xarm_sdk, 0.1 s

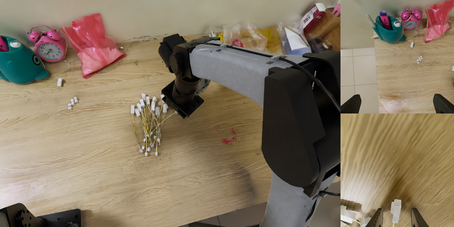R 336 -55 13, -1 0 -100, -66 -75 1, 37. L 262 359 310, 45 10 -89, 22 -97 0, 92. Camera 56 10 565, 44 -7 -90, 5 -99 10
right.set_servo_cartesian([335.6, -54.8, 13.3, 179.6, 0.6, -41.4])
right.set_gripper_position(343)
left.set_servo_cartesian([261.5, 359.1, 310.0, 179.9, -27.5, 13.0])
left.set_gripper_position(850)

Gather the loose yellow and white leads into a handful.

right.set_servo_cartesian([334.7, -55.1, 9.1, 178.9, 1.0, -41.8])
right.set_gripper_position(350)
left.set_servo_cartesian([261.6, 359.1, 310.2, 179.9, -27.5, 13.0])
